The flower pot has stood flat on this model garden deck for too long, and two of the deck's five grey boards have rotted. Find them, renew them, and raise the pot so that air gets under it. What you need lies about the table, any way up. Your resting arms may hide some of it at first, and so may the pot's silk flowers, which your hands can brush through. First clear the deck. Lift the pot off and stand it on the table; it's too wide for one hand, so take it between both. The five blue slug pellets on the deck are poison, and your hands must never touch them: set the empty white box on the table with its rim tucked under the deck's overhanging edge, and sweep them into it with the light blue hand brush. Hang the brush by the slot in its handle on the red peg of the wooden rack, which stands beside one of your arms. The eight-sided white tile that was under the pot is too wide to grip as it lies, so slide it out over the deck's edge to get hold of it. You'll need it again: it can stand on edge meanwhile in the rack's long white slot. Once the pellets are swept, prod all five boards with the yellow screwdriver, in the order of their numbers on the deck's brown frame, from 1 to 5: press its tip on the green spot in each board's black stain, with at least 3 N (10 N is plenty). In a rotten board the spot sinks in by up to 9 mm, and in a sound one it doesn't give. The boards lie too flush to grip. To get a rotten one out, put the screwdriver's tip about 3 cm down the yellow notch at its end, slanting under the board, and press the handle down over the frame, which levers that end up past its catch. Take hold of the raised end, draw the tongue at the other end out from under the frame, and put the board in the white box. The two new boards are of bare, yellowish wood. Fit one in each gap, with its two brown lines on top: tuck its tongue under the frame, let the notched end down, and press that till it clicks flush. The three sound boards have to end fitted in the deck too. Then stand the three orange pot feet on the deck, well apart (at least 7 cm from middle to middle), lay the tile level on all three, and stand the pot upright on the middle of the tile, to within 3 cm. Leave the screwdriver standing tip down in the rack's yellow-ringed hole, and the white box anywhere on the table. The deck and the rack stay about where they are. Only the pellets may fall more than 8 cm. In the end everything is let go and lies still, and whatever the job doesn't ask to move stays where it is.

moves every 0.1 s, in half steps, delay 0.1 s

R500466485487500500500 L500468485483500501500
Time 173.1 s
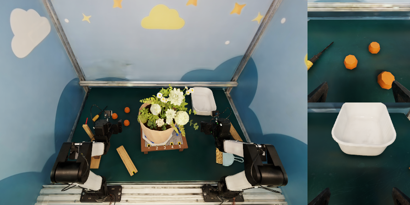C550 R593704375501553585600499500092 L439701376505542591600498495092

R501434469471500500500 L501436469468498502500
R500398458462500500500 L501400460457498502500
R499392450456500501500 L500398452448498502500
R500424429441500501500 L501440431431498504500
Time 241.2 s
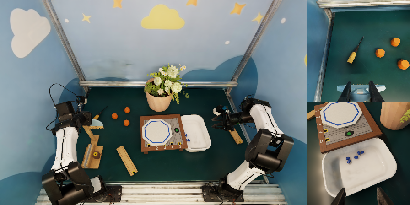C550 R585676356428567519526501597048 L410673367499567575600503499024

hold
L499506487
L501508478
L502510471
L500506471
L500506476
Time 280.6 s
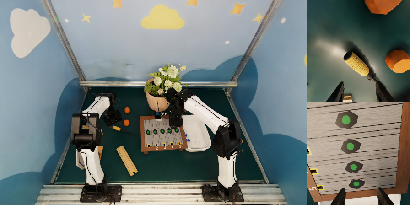C550 R530688360490599502503498600048 L442708370509599495582496558045

L490494502479442483500
L494496496476448482500
L496492495476450482500
L496490497479450483500
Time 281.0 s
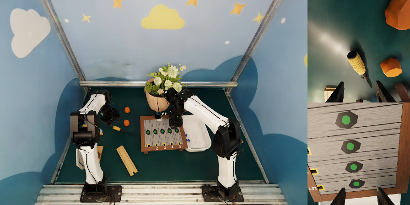C550 R530688360490599502503498600048 L441707371520597490562495578045

L496490497478450482500
L496490497478450482500
L497492499483464488500
L499494498489478494500
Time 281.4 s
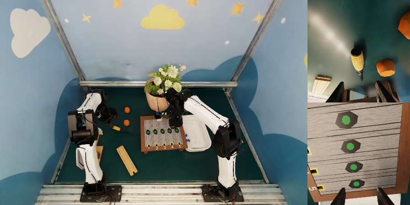C550 R530688360490599502503498600048 L441706371533594488541497591045

L501494497493490499500
L497496499494494501500
L498498501496496502500
hold
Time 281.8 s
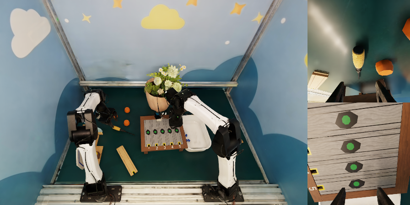C550 R530688360490599502503498600048 L441706371536593487535499593045

hold
L496502497
hold
hold
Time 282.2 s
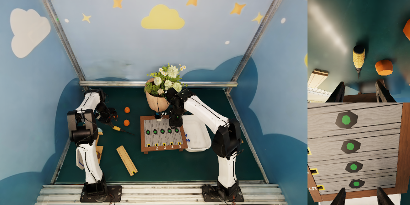C550 R530688360490599502503498600048 L441706371536592487534500594045

hold
L499524498
L499542498
L501556497
L499550498
L499544503
L501536506
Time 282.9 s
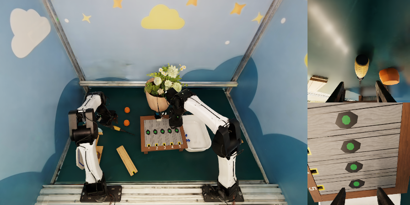C550 R530688360490599502503498600048 L441712370536592485534502594045

L502534504
L501532502
L500530500
L502528499
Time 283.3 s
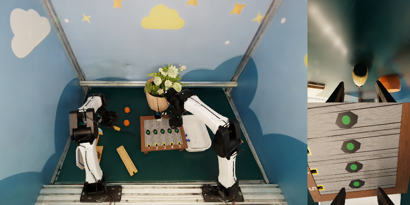C550 R530688360490599502503498600048 L441715370536592486534501594045

L501530497
L501530497
L502526499
L502520499
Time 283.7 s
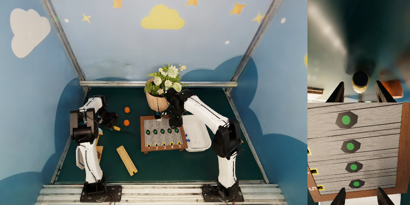C550 R530688360490599502503498600048 L441718370536592486534501594045

L502514499
L503512496
L502510495
L502510495
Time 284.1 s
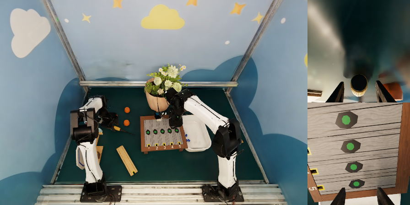C550 R530688360490599502503498600048 L441718371536592487534500594045

L503508496
hold
hold
hold
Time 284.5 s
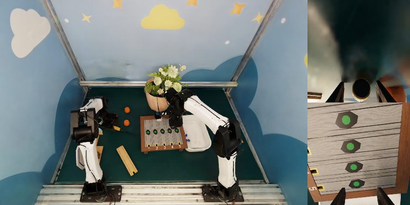C550 R530688360490599502503498600048 L441720370536592487534501594045

hold
hold
hold
L500498500500500500460
L500498500500500500460
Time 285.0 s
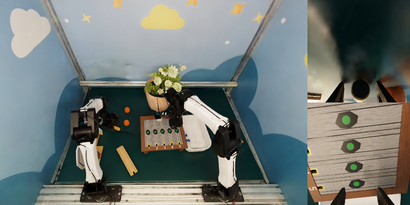C550 R530688360490599502503498600048 L442720370536592487534500594045

L500498500500500500476
L500498500500500500483
L500498500498500501483
L500498500500500500483
L500472500
L500448500
L500424500
